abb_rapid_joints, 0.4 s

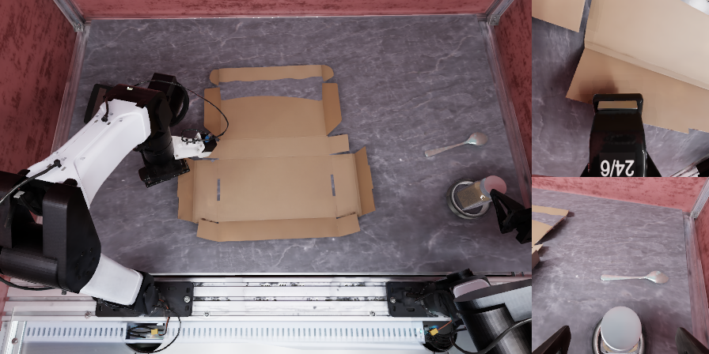R joints -71 65 37 -53 -63 -81, 196 -425 157, 86 22 -46, 25 -97 2, 82. L joints -12 98 67 -66 -8 56, 268 272 75, -9 16 -98, -92 -38 2, 28. Camera 19 38 786, 31 1 -95, 0 -100 -2
T_ROB_R: MoveAbsJ [-71.3,65.0,37.3,-53.3,-63.1,-81.2], vmax, fine, tool0;
T_ROB_R: g_MoveTo 81.6;
T_ROB_L: MoveAbsJ [-12.1,98.2,67.1,-65.9,-7.9,55.5], vmax, fine, tool0;
T_ROB_L: g_MoveTo 28.4;

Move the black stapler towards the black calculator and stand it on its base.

T_ROB_R: MoveAbsJ [-71.4,65.4,38.1,-54.9,-61.7,-81.9], vmax, fine, tool0;
T_ROB_R: g_MoveTo 82.1;
T_ROB_L: MoveAbsJ [0.7,97.9,68.3,-64.6,-8.6,61.7], vmax, fine, tool0;
T_ROB_L: g_MoveTo 0.0;
